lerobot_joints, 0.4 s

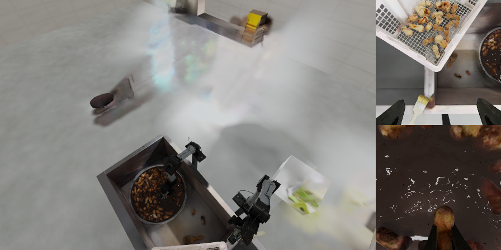R joints 12 158 67 20 1 3, 394 -221 -255, 33 4 -94, 14 -99 0, 17. L joints 13 77 99 -84 7 11, 275 345 312, 49 -1 -87, 1 -100 2, 92. Camera 532 257 1447, -37 -47 -80, -78 62 0
{"right_j1.pos": 11.9, "right_j2.pos": 157.5, "right_j3.pos": 67.1, "right_j4.pos": 19.9, "right_j5.pos": 1.4, "right_j6.pos": 3.3, "right_grip.pos": 19, "left_j1.pos": 13.2, "left_j2.pos": 76.6, "left_j3.pos": 98.8, "left_j4.pos": -83.9, "left_j5.pos": 6.9, "left_j6.pos": 10.7, "left_grip.pos": 100}

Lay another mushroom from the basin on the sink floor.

{"right_j1.pos": 14.0, "right_j2.pos": 150.5, "right_j3.pos": 63.2, "right_j4.pos": 18.5, "right_j5.pos": 2.1, "right_j6.pos": 5.4, "right_grip.pos": 16, "left_j1.pos": 13.2, "left_j2.pos": 76.6, "left_j3.pos": 98.8, "left_j4.pos": -83.9, "left_j5.pos": 6.9, "left_j6.pos": 10.7, "left_grip.pos": 100}
